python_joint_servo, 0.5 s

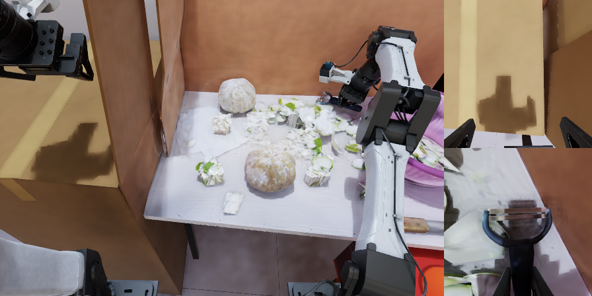R joints -18 165 166 -77 -11 -75, 562 -374 35, 29 11 -95, 82 -53 19, 24. L joints 12 77 99 -83 6 11, 279 272 323, 48 0 -88, 0 -100 -1, 95. Camera -83 -1 568, 64 1 -76, 1 -100 0
right.servo_j([-0.307, 2.873, 2.897, -1.338, -0.186, -1.309])
right.gripper.move(0.024)
left.servo_j([0.211, 1.345, 1.720, -1.455, 0.100, 0.185])
left.gripper.move(0.095)

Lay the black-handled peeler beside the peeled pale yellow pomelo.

right.servo_j([-0.304, 2.856, 2.901, -1.335, -0.199, -1.311])
right.gripper.move(0.013)
